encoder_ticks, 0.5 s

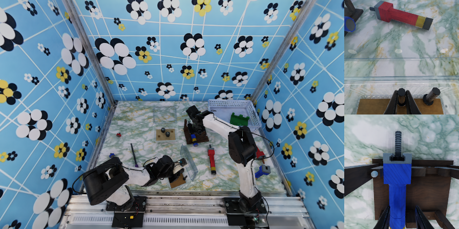R joints 31 124 99 -51 6 19, 418 -74 63, 28 3 -96, 19 -98 3, 36. L joints -55 83 17 27 12 10, 166 15 39, 28 -74 -61, -93 -36 0, 9. Camera -124 65 896, 64 1 -77, 1 -100 0
2400,3453,3175,1468,2116,2261,36,1427,2992,2246,2360,2187,2156,9

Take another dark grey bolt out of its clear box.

2353,3351,3169,1319,2177,2094,46,1437,2838,2258,2193,2193,2161,0
